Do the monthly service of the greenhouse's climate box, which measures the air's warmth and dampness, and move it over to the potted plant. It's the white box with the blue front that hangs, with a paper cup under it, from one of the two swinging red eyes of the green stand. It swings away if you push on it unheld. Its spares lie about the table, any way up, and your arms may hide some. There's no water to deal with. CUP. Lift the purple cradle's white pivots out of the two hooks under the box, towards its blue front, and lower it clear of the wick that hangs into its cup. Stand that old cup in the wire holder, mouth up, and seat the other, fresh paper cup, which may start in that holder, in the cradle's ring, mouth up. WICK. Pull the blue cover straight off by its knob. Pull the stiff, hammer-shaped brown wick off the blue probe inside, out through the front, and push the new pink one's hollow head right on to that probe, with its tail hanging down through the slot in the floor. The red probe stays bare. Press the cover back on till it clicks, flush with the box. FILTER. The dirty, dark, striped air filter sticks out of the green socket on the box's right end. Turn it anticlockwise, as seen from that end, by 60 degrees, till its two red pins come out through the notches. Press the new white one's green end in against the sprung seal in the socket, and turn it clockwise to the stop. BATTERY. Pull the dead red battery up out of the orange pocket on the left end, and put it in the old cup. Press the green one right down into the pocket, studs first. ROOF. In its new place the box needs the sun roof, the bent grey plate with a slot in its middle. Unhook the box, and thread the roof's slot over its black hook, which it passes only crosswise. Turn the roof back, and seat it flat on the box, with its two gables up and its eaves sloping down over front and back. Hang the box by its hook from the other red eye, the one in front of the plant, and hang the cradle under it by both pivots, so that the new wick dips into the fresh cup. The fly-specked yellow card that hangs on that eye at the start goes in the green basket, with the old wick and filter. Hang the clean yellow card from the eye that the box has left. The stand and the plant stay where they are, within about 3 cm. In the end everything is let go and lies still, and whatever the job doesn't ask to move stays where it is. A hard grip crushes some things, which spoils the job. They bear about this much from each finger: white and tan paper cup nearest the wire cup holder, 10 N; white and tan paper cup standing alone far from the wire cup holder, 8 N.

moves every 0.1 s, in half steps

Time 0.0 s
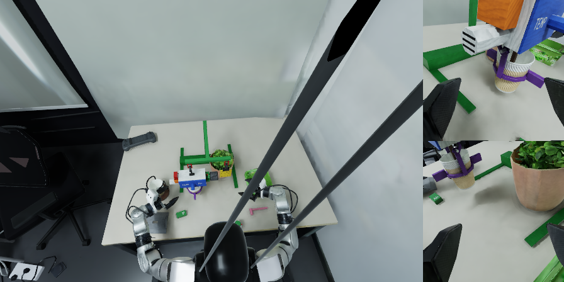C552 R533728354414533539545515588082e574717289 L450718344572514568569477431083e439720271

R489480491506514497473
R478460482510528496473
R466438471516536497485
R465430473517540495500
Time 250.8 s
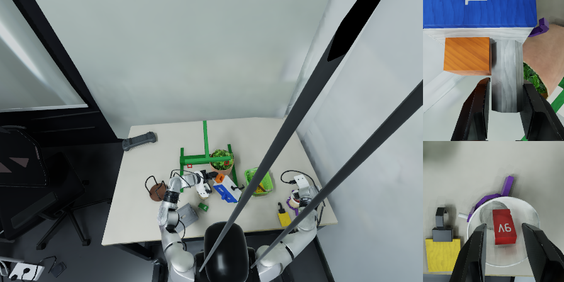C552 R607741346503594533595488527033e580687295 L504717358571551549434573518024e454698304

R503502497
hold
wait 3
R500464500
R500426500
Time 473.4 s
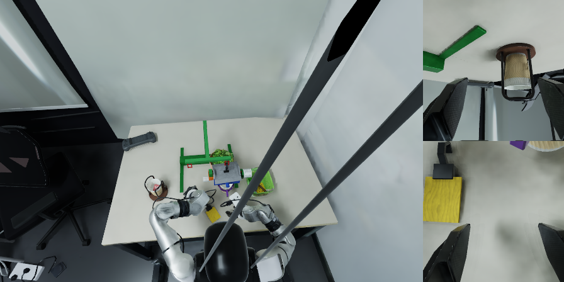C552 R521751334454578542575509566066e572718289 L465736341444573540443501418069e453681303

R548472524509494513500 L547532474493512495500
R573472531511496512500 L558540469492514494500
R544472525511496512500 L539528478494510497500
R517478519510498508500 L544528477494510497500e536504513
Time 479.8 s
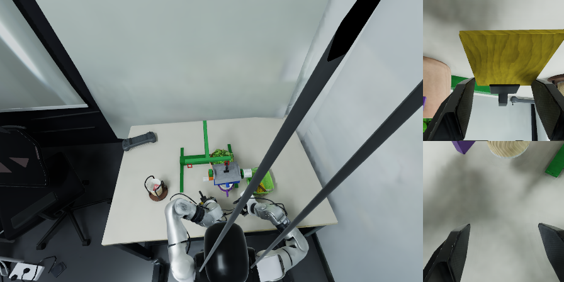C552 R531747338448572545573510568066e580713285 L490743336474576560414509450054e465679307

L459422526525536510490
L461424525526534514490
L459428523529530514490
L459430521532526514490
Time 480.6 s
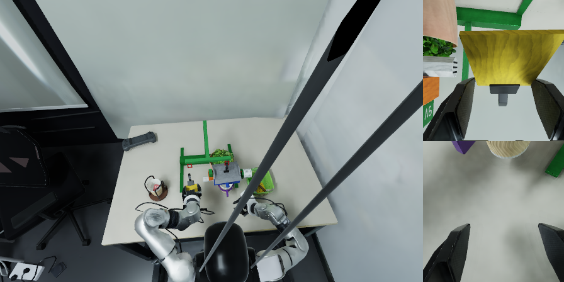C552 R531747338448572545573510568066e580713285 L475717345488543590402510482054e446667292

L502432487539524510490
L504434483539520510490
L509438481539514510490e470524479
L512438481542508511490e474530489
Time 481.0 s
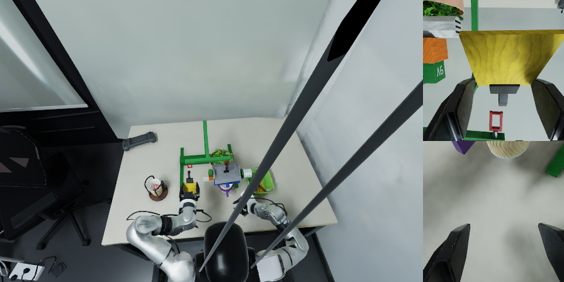C552 R531747338448572545573510568066e580713285 L474707343495521598400507493054e441668288

L512440484545498511490
L513436488546492509490
L509458492530492503490
L503476497516496499490
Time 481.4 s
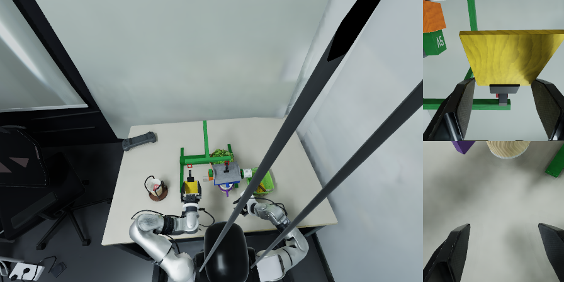C552 R531747338448572545573510568066e580713285 L475699342491500600400502491054e441671290

L499492499e496508498
hold
hold
hold
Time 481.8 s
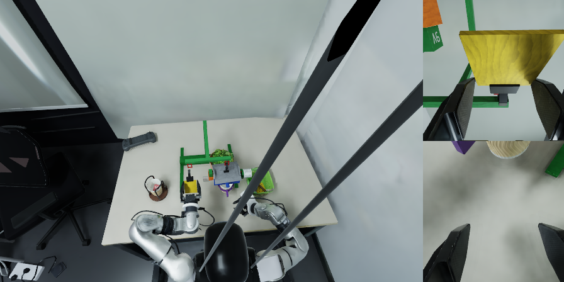C552 R531747338448572545573510568066e580713285 L475699342490498600400503491054e440672290

hold
hold
L503498506
L502496511
L501496516
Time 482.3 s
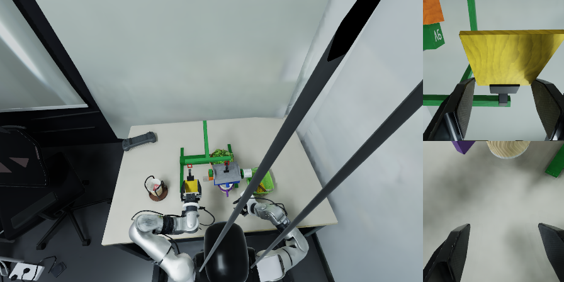C552 R531747338448572545573510568066e580713285 L476698343491498600400503492054e441672290

L496498517
L498500513
L497500506
hold
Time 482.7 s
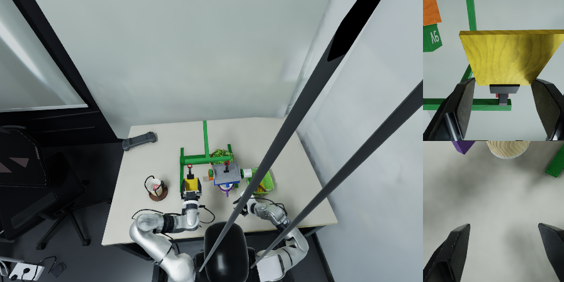C552 R531747338448572545573510568066e580713285 L476698345491498600400503491054e441672290

hold
hold
L497498508
L496498514
L496498520
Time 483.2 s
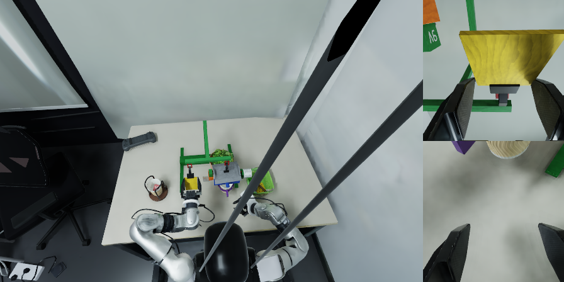C552 R531747338448572545573510568066e580713285 L475698346491498600400503491054e441671290

L496500520
L498500515
L496498514
L496500517
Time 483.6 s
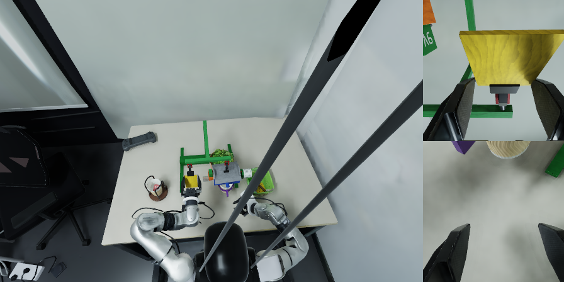C552 R531747338448572545573510568066e580713285 L475698348491498600400503491054e442671291

L496500514
L497500508
L497500503
hold
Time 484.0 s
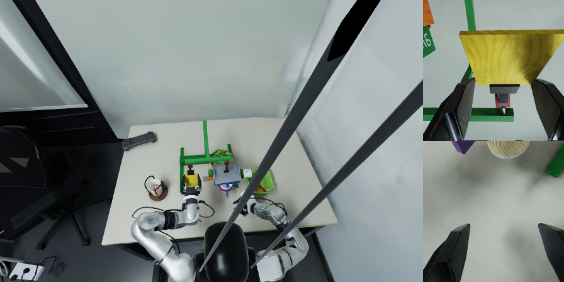C552 R531747338448572545573510568066e580713285 L475698350491498600400503491054e442671291

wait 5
L499508499
L499512499
L500512497
L502510496
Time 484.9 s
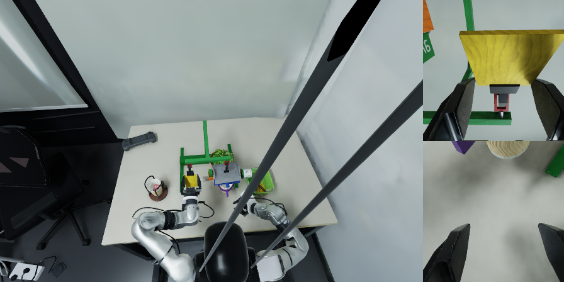C552 R531747338448572545573510568066e580713285 L475700349491499600400503491054e442673292

L503514494
L503514494
L502508496
L503502497
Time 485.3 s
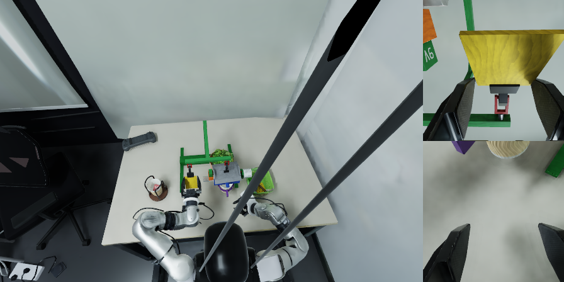C552 R531747338448572545573510568066e580713285 L475702349491499600400503491054e442674293

hold
hold
hold
L501500499500502503518
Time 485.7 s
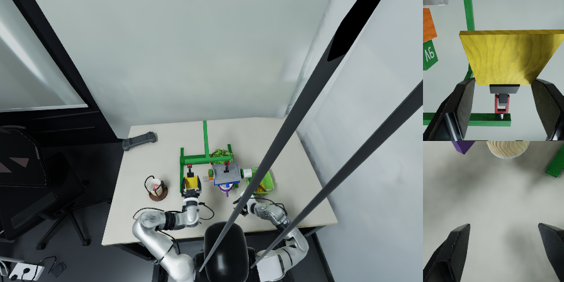C552 R531747338448572545573510568066e580713285 L475702349491498600400503491054e442674293

L501500499500502503518
L501500499499500501516
hold
hold
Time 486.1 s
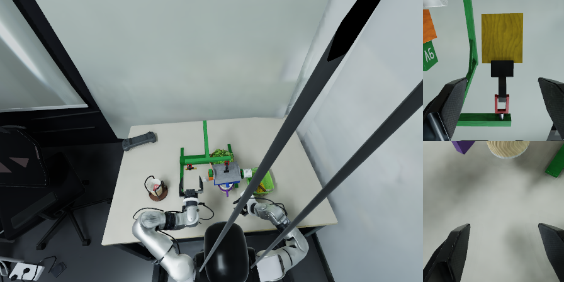C552 R531747338448572545573510568066e580713285 L475702349491498600400502491071e442674293

hold
hold
hold
hold
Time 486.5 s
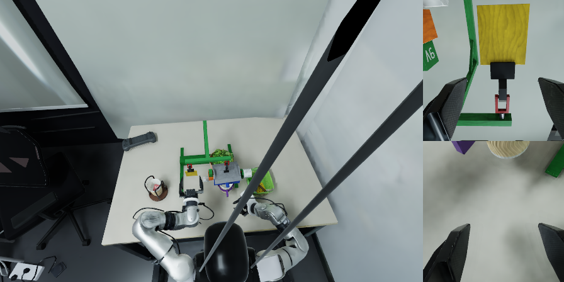C552 R531747338448572545573510568066e580713285 L475702349491499600400502491071e442674293

hold
hold
L502506479497504500500
L503510459497506500500
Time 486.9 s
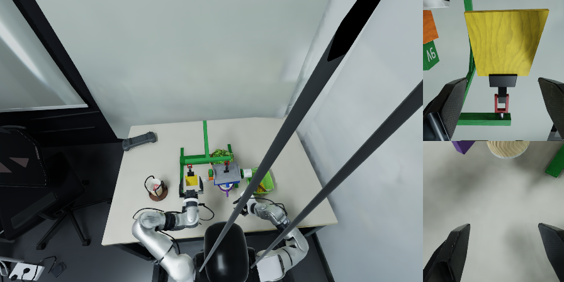C552 R531747338448572545573510568066e580713285 L475702347491500600400503491071e442674292

L505510449494508500500
L508510455496508501500
L503510470496504501500e481518482
L504514478494508500500e478518479
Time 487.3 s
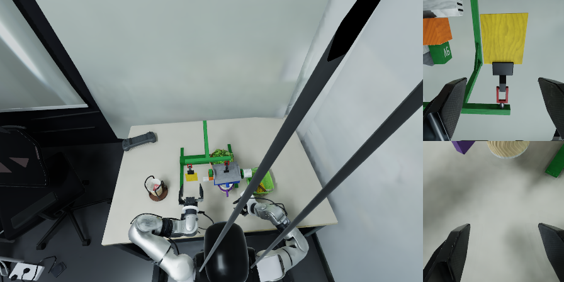C552 R531747338448572545573510568066e580713285 L475704340494503600400503494071e439675289

L502512485492510500500
L509510486492514500500
L505518488489510499500
L501524486489510499500
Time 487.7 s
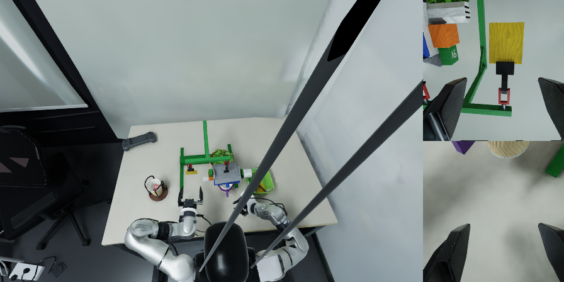C552 R531747338448572545573510568066e580713285 L476705338500507600400503500071e436676286

L501522486489510499500
L501520486490508501500
L505516490493506501500
L500512494494502500500e492510491
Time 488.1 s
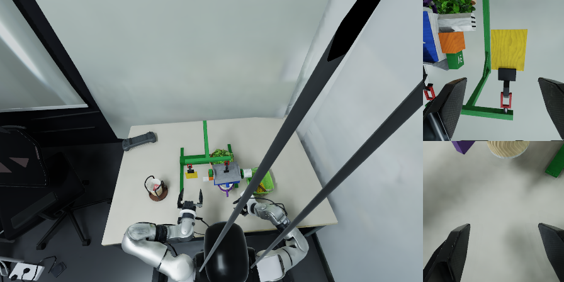C552 R531747338448572545573510568066e580713285 L476707336504511599400503504071e435676283

L500508497e493508493
L500504497
hold
L503504497
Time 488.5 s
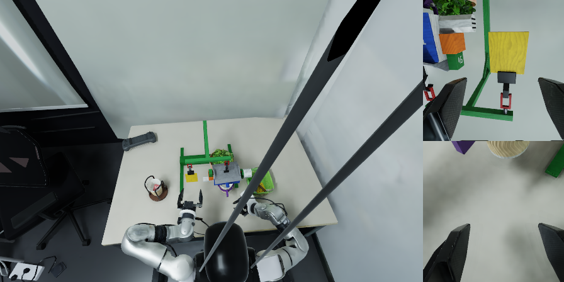C552 R531747338448572545573510568066e580713285 L476708336504512599400504504071e434677282

L500504497
L499504499
hold
hold
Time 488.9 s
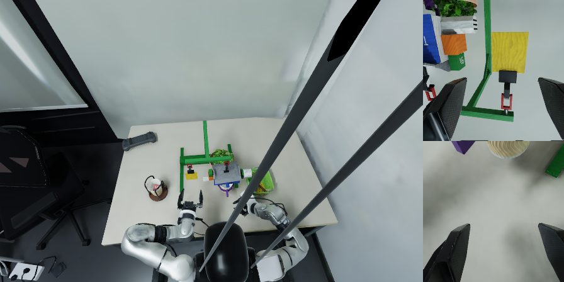C552 R531747338448572545573510568066e580713285 L476708335505512599400504505071e434677282

hold
hold
hold
hold
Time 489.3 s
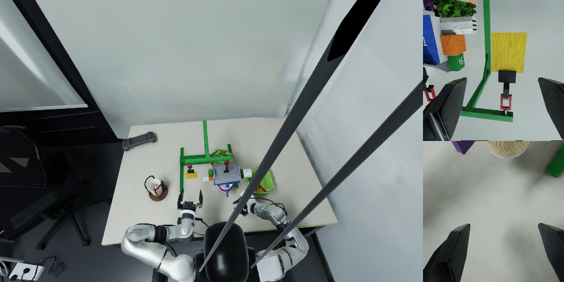C552 R531747338448572545573510568066e580713285 L476708335505512599400504504071e434677282

hold
hold
hold
hold
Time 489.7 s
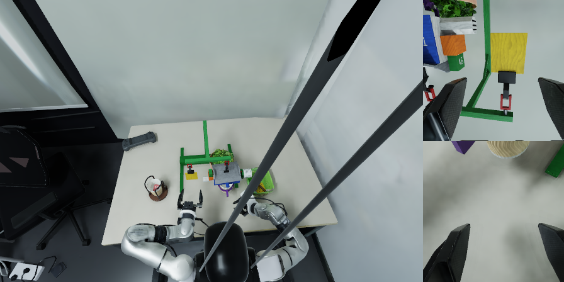C552 R531747338448572545573510568066e580713285 L476708335505512599400504504071e434677282

hold
hold
hold
hold
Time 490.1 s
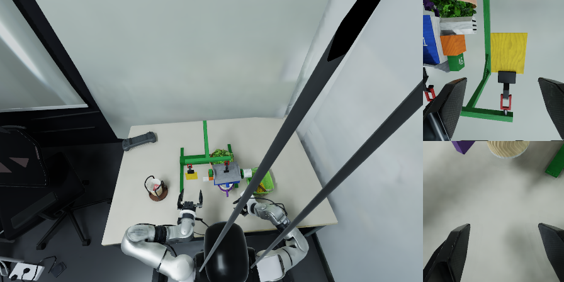C552 R531747338448572545573510568066e580713285 L476708335505512599400504504071e434677282

done
